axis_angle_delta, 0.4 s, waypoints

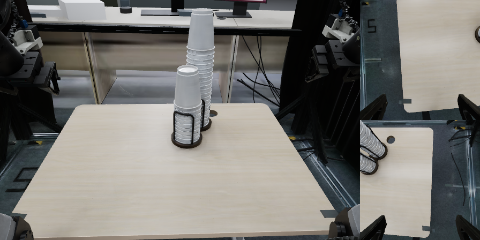R 299 -342 296, 54 7 -84, 6 -100 -4, 93. L 282 327 276, 48 -7 -87, -8 -100 3, 93. Camera -235 23 533, 83 -3 -55, -3 -100 1

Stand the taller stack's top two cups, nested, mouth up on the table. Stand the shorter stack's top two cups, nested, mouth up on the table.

right position: 8.7 7.3 0.7; rotation: 0.37 -0.73 0.58 32.2
left position: 6.9 -11.2 -4.3; rotation: -0.50 -0.76 -0.42 28.2
